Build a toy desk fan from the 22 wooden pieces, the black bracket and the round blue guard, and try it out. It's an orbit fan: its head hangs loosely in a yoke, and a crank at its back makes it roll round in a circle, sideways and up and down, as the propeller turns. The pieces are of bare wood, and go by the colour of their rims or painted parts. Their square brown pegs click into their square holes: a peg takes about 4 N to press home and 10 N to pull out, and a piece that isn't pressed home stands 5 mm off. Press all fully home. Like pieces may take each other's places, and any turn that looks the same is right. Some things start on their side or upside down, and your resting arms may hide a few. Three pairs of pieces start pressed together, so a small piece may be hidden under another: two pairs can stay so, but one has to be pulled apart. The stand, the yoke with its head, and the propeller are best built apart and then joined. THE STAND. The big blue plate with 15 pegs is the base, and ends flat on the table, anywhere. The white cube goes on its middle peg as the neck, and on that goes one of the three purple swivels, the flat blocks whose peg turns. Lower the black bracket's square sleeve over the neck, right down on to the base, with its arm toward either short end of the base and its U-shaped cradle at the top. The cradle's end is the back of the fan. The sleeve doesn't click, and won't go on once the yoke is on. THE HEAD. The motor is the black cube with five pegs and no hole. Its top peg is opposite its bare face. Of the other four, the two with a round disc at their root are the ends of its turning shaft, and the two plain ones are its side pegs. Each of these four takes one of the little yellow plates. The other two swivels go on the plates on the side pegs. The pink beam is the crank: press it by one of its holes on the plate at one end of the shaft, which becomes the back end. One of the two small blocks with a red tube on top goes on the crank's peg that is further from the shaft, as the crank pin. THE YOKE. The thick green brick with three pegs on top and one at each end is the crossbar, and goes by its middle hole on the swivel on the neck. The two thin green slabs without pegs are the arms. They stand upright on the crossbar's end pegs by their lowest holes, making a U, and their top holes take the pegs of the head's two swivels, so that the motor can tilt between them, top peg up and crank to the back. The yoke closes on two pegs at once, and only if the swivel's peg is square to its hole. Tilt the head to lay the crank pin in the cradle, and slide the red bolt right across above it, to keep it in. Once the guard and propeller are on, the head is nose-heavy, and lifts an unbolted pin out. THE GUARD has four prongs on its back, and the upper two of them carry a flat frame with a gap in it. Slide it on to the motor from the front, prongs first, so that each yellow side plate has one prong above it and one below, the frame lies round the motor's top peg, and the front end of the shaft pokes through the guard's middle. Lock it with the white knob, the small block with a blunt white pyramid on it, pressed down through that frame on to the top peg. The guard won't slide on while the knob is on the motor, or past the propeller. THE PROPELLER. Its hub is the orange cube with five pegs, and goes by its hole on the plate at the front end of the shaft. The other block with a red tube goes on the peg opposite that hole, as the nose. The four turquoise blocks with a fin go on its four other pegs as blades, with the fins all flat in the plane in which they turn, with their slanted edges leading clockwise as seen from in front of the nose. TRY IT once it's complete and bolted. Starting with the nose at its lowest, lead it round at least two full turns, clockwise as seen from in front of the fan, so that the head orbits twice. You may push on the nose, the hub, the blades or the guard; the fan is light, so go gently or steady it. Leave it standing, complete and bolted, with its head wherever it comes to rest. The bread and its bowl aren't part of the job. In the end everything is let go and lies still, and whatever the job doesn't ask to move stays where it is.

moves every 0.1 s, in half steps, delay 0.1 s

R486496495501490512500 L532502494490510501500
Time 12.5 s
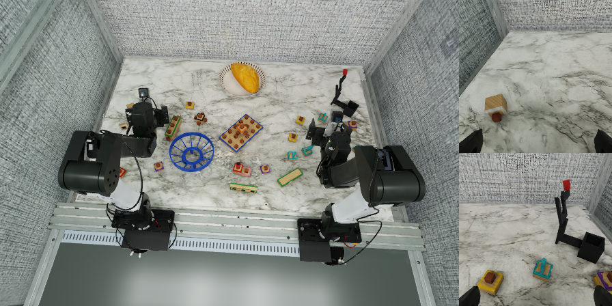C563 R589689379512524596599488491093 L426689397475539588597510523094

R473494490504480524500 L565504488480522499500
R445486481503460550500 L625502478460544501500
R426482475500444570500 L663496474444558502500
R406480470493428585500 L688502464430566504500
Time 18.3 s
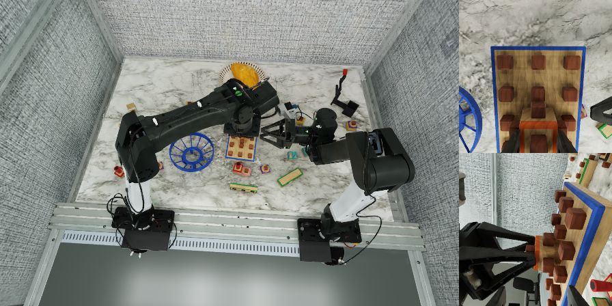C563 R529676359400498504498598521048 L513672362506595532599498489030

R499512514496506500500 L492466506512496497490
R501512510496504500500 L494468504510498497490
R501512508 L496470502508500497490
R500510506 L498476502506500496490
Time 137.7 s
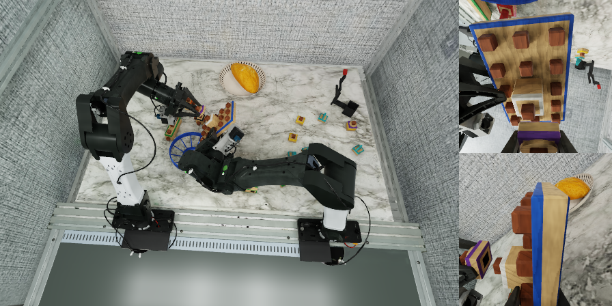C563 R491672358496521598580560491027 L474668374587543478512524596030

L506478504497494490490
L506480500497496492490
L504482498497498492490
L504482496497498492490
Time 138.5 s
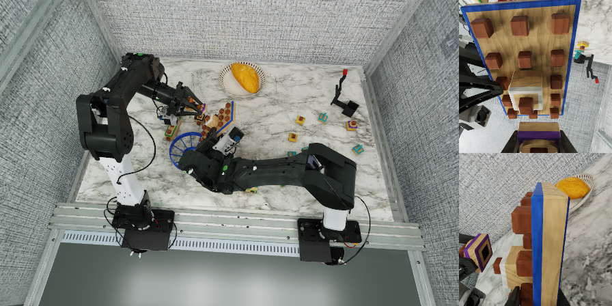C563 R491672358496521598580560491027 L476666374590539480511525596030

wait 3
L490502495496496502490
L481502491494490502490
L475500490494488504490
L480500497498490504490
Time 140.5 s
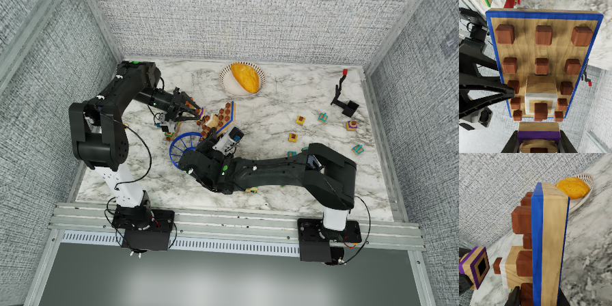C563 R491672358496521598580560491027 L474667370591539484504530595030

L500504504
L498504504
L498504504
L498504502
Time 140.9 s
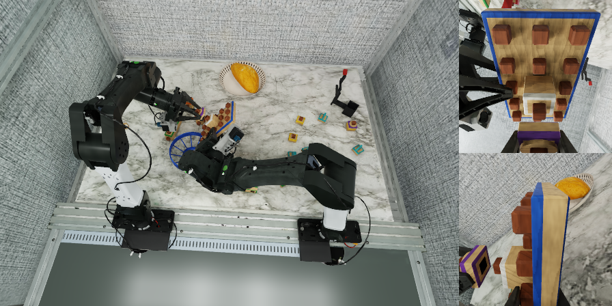C563 R491672358496521598580560491027 L474667370591539485504529596030

hold
hold
hold
hold
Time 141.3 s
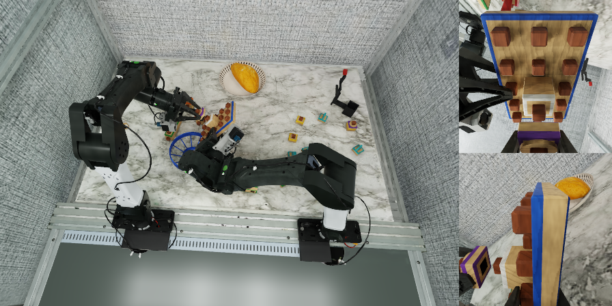C563 R491672358496521598580560491027 L474667371590540485504528596030

hold
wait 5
L504502498
L510504495498500502490
L510506495
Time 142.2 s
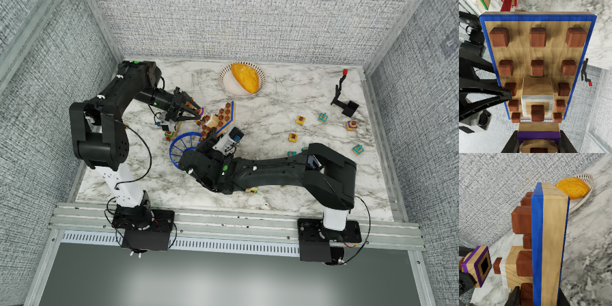C563 R491672358496521598580560491027 L474667371590540484504528596030

L510508495
L506508496
L504508494
L501506492
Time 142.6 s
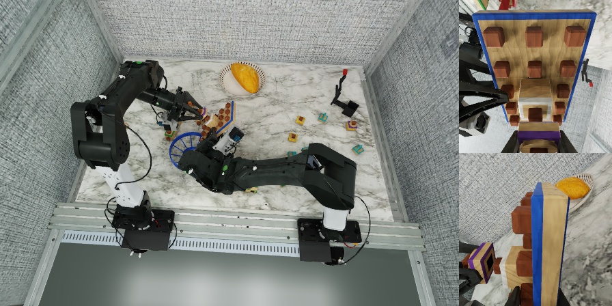C563 R491672358496521598580560491027 L476668371590540484504528596030

L501506492
L501504492
L501504492
L499500492
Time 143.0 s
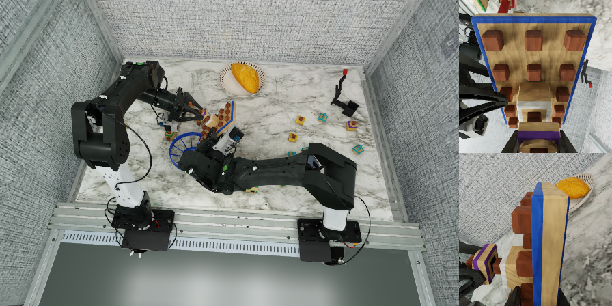C563 R491672358496521598580560491027 L476669371590540484504529596030

L500496496
L500494496
L500494498
hold
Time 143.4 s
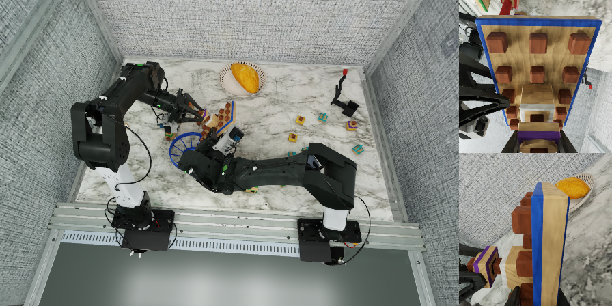C563 R491672358496521598580560491027 L476669370590540484504529596030

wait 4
L502502500
hold
L504502500
L504504498
L504504498
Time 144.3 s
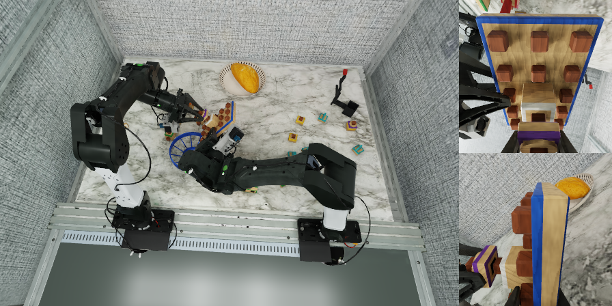C563 R491672358496521598580560491027 L476669370590540484504529596030

L504504500
L504502500
hold
hold
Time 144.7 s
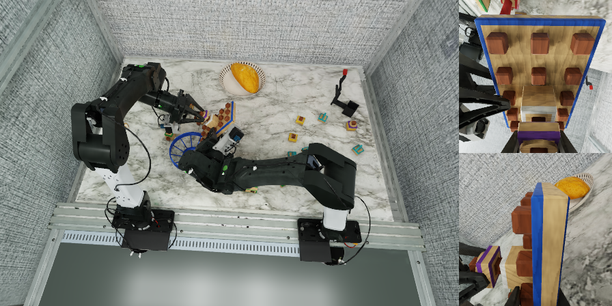C563 R491673357496521598580559491027 L477670370590540484504530595030

hold
hold
L502500498
L504502498
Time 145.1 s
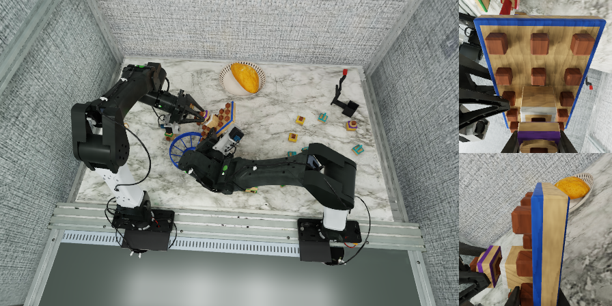C563 R491673357496521598580559491027 L477670370590540484504529596031

L506504498
L508506497
R492486501501500508490 L510512495
R484476499503498516490 L511518491496502502490
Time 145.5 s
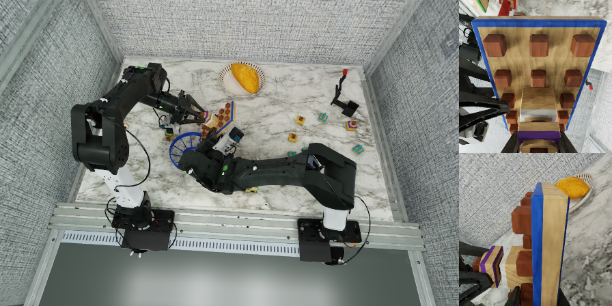C563 R491673357496521598580559490027 L478670370590541485503528596031

R476464498503496522490 L511520489494504504490
R470456498506494528490 L509522487492506505490
R468450500506494532490 L509524487490506507490
R468448500506494534490 L507526486490506507490
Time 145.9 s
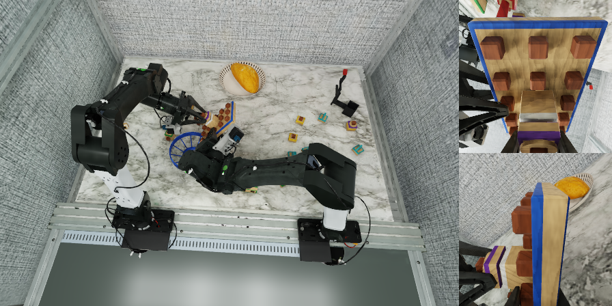C563 R491672358496521598579560491027 L478670369590540485503528596031

R466446500506494532490 L507528486491506509490
R464442498506494536490 L507530486491506509490
R460436499508492538490 L509532483489506509490
R458430499509492542490 L509534481489506511490
R458430497509492542490 L509536481489506511490
R458430497509492542490 L509536481489508511490
R458430497509492542490 L509536481489508511490
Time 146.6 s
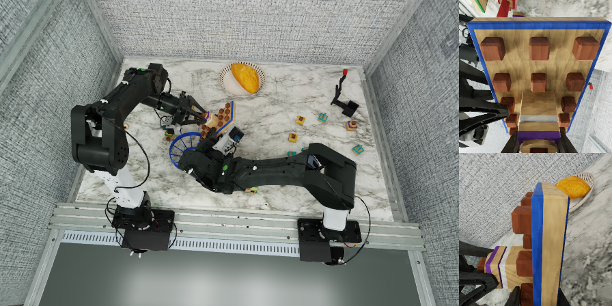C563 R491672358496521598579560491027 L478670369590540485503528596031

R458430497509492542490 L509536481489508511490
R458430497509492542490 L509536481489508511490
R458430497509492542490 L509534481489508511490
R458430497509492542490 L509536481489508511490
R458430497509492542490 L509536481489508511490
R458430497509492542490 L509536481489508511490
R476456502506496526490 L503522492492504505490
R494482506503500508490 L498508500496500500490
R502496506502500500490 L496502502498500498490
R512508507499502492490 L496496506500498498490
R510508503499502492490 L496496504
R508508503499502492490 L498496504
R508506503500502494490 L498498502
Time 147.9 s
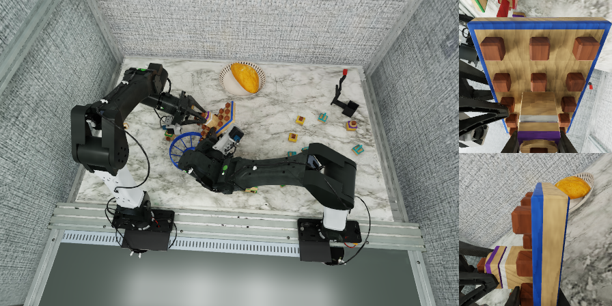C563 R491672358496521598580560491027 L478670370590540485503528596031

R508506503500502494490 L500496502
R508506503499502492490 L500496502
R508506503500502494490 L498498502
R508506503500502494490 L500498502
R508506503500502494490 L500498502
R508506503500502494490 L500498502
R508506501500502494490 L500498502
R508506501500502494490
R508506501500502494490
R508506501
R508506501
R506506502
R508506501
R506506502
R506506502
R506504502
R506504502
R506504502
R504504502
R504504502
R504504502
R504504500
R504504500 L498496500
R498498498502498502490 L502500498500502500490
R492492495502498506490 L506502496
R492494495502498506516 L504502494
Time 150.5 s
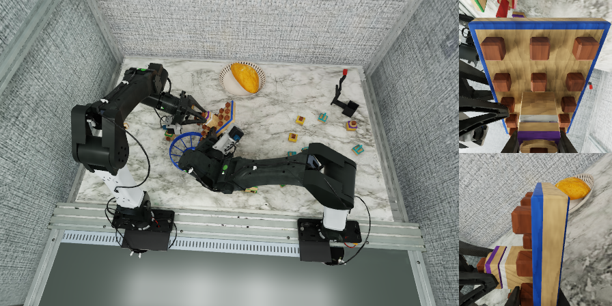C563 R491672358496521598580559491027 L478670370590540485503528596031

R492494493502498506516 L504504494
R492494493500498506514 L504504494
R477494487499492510500 L504504494
R471494484499488512500 L504504494
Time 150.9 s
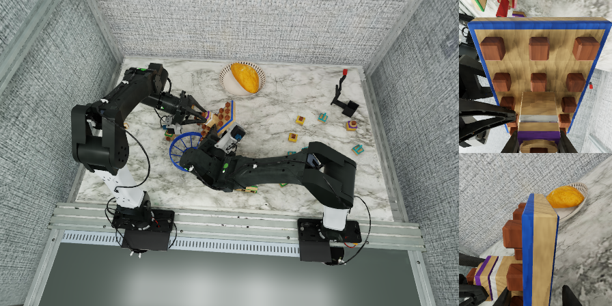C563 R494672359501519598582556488041 L478670370590540485503528596031

R471494484499488512500 L504504494
R474492470499490512500 L504504494
R475488453499490512500 L504504496
R478484441499492512500 L502504496
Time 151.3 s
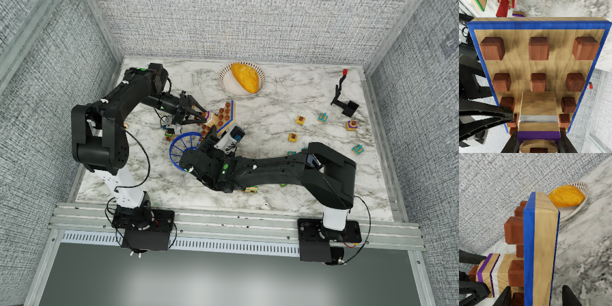C563 R493672358499519598582556489041 L478670370590540485503528596031

R486478441499496512500 L500504496
R494472462499500512500
R495470480501500514500
R504510470497492492500 L522498503503510514490
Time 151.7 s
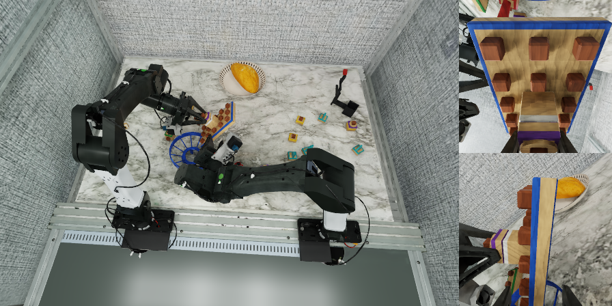C563 R491673350496521598583556491041 L478671369590540485503529596031

R509546449492484472500 L544496505506518526490
R514576429489478461500 L585502511513534553490
R513588423489476455500 L607516515519542575490
R507564447492482470500 L621544518530542588490
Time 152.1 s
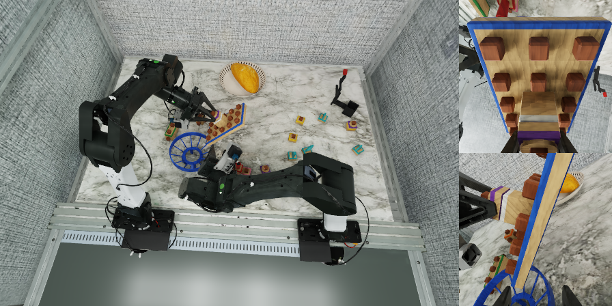C563 R494682341493524597592540497041 L493667371579556474517521596031

R502538474493490482500 L617568517536538596490
R497514490494496496500 L605600519546532595490
R494502494494498502500 L598620528556528591490
R492502495494498504500 L568650532549516573490
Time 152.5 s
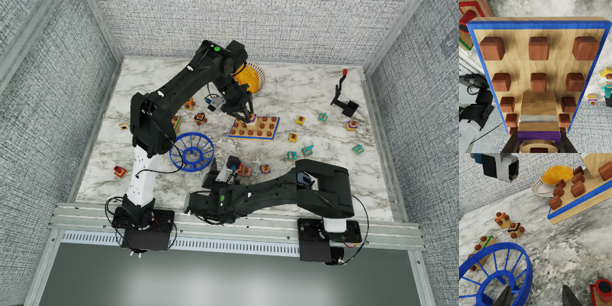C563 R495686338492526596595531500041 L517673372549583473534510593031

R490502495494498506500 L546668535540506556490
R488500497496498506500 L508638536526498536490
R490500499496498506500 L493598551521494521490
R492500499 L491552549519494511490
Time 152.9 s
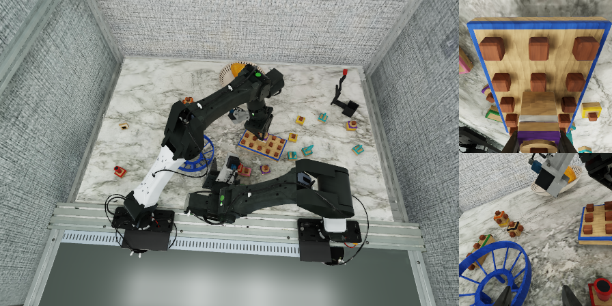C563 R495686338491527596595532500041 L528695370523596482541508591031

R494500498 L497526542516494505490
R496498498 L494520536514494505490
R496498500 L490520531510496507490
L488518527510496507490
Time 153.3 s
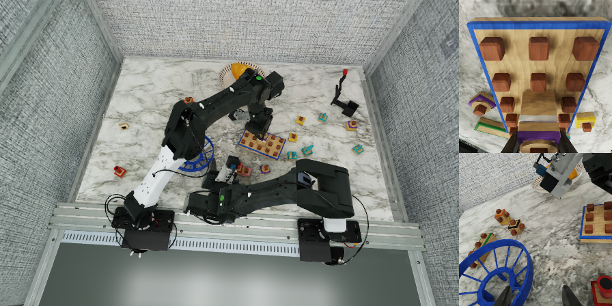C563 R494687338491528595594533500041 L529697372524596485540504591031

L488514527508496507490
L489514523508496505490
L493512516504498504490
L497510508
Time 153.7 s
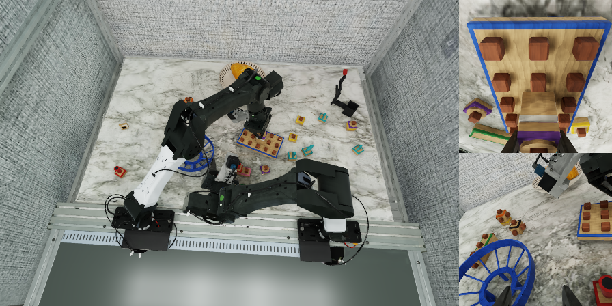C563 R494687338490528595594534500041 L527697375522597489539501592031

L500508502
L502504498
hold
L502496498
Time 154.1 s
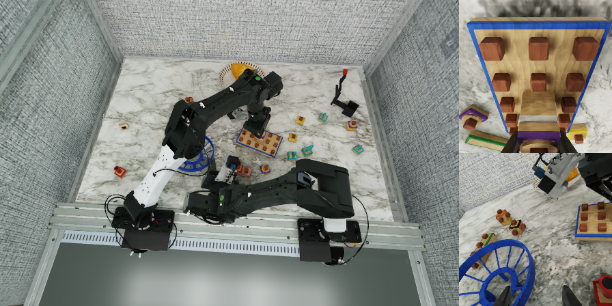C563 R494687338490528595594534500041 L527699375521597489539502592031

L502496498
L502496498
L502496498
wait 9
L500504500
L500510500
L500510500
L500514500
L500518498
L498518498
